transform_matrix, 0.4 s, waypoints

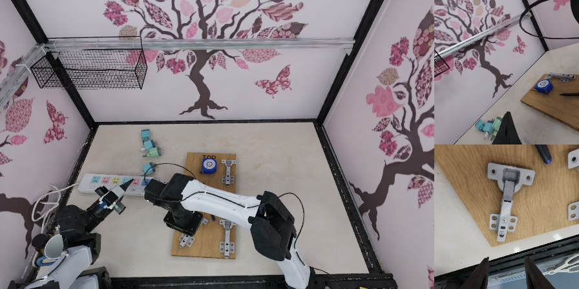R 161 50 110, -6 2 -100, -40 -91 1, 41. L 279 224 219, 76 -65 10, -51 -68 -52, 0. Camera -118 -52 883, 63 0 -77, -2 -100 -1
right matrix: 0.912 -0.405 -0.059 0.161 -0.405 -0.914 0.019 0.050 -0.062 0.007 -0.998 0.110; gripper: 0.041
left matrix: -0.406 -0.514 0.756 0.279 -0.342 -0.681 -0.647 0.224 0.848 -0.521 0.101 0.219; gripper: 0.000

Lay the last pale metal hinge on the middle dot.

right matrix: 0.842 -0.539 -0.014 0.162 -0.539 -0.842 -0.003 0.060 -0.010 0.010 -1.000 0.102; gripper: 0.042
left matrix: -0.405 -0.516 0.754 0.279 -0.341 -0.680 -0.649 0.224 0.848 -0.520 0.100 0.220
